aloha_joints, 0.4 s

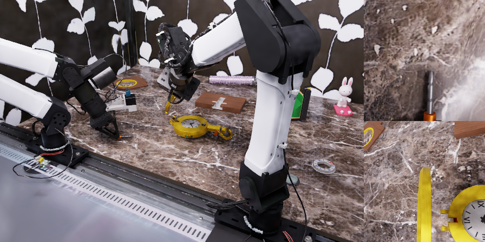R joints 62 88 56 -9 20 52, 247 44 155, 63 47 -62, 19 -87 -46, 11. L joints -32 41 15 -37 6 14, 135 198 22, 30 -31 -90, -73 -68 -1, 9. Camera -500 -400 527, 76 44 -48, 49 -87 -1
[-0.550, 0.710, 0.258, -0.654, 0.098, 0.247, 0.10, 1.085, 1.533, 0.976, -0.155, 0.342, 0.907, 0.11]

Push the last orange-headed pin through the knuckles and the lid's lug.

[-0.560, 0.563, 0.280, -0.690, 0.101, 0.123, 0.00, 1.085, 1.533, 0.976, -0.155, 0.342, 0.907, 0.00]
